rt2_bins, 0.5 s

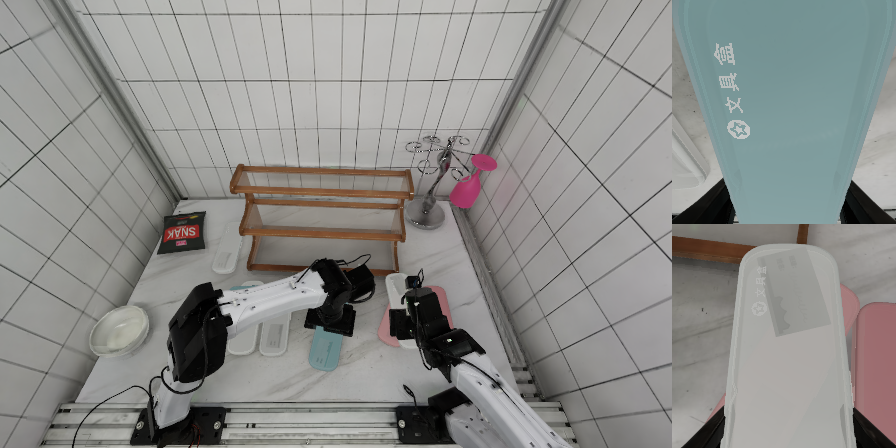R 235 -252 67, 61 4 -79, 6 -100 0, 72. L 203 -45 62, -3 3 -100, -19 -98 -3, 72. Camera -56 -59 791, 65 0 -76, -1 -100 0

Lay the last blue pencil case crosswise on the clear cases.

0 128 128 128 128 128 128 169 130 170 138 127 129 54 168
